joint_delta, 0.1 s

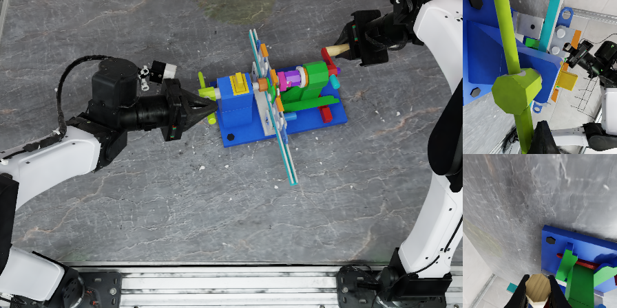R joints 0 123 101 -51 -25 78, 478 -235 91, 25 42 -87, -91 -19 -36, 20. L joints -23 94 41 21 46 -79, 325 36 137, 27 -90 -34, 31 -26 91, 0. Camera 3 6 815, 32 -1 -95, -1 -100 1

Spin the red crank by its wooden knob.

R494482407559503491496 L502501503499504502500
